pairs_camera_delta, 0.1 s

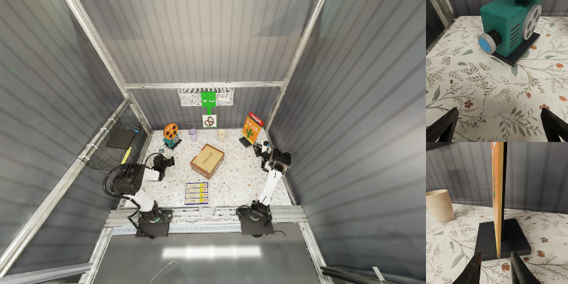R 355 28 1034, -44 -67 60, 90 -28 34, 35. L -374 127 997, -14 -36 92, 99 -8 12, 94. Camera 901, -2 -63 -78

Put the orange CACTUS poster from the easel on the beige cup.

R: position x=+2 y=-4 z=+3 rotation rx=+1.8 ry=-2.7 rz=-2.4 grip=-1 | L: position x=+0 y=+0 z=+0
